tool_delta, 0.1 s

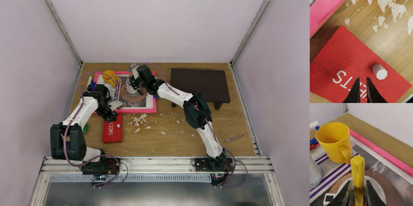R -140 785 642, -64 46 62, 71 3 70, 9. L -229 861 403, 25 97 2, 73 -18 -66, 0. Camera 950, 0 86 51, 100 0 0

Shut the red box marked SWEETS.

R510498497499515497491 L500500500500500500500
